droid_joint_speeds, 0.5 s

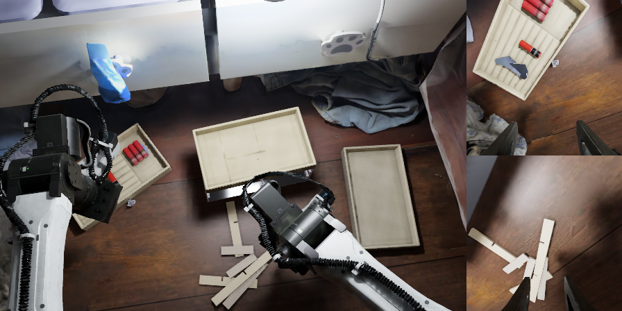R joints 35 92 66 -60 2 82, 243 -88 100, 8 1 -100, -73 -68 -7, 36. L joints 0 105 96 -75 1 27, 367 247 164, 11 -2 -99, -45 -89 -3, 60. Camera 143 26 967, 32 -5 -95, -14 -99 0

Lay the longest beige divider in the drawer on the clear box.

[0.06, 0.16, -0.01, 0.10, -0.04, 0.21, 0.63, 0.05, -0.09, -0.05, -0.13, -0.01, -0.12, 0.36]
